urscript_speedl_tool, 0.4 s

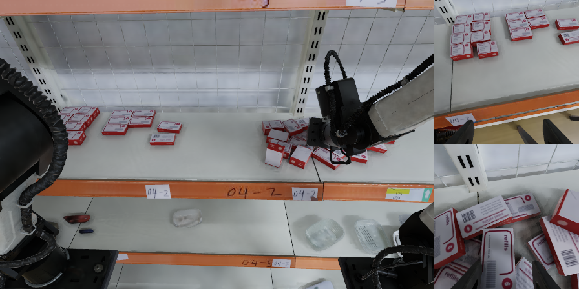R 263 435 513, 16 64 75, 98 0 -21, 51. L -406 336 360, 17 65 74, 98 -1 -21, 68. Camera 473, -2 67 74, 100 3 0

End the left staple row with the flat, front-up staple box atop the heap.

speedl(in_tool([-0.002, 0.000, -0.001, 0.00, -0.01, 0.00]), a=5) # right
rq_move(116) # right
speedl(in_tool([0.000, 0.000, 0.000, 0.00, 0.00, 0.00]), a=5) # left
rq_move(68) # left
